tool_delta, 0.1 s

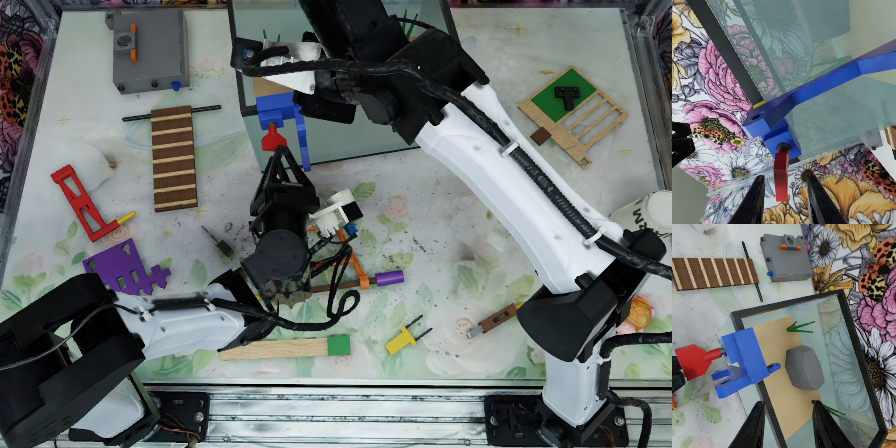R -47 558 406, -46 70 54, 19 -52 83, 35. L -89 660 336, -10 1 99, -45 89 -6, 31. Camera 844, -1 94 34, 100 2 0

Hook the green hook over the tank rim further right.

R500500500500500500501 L495500489499498499501
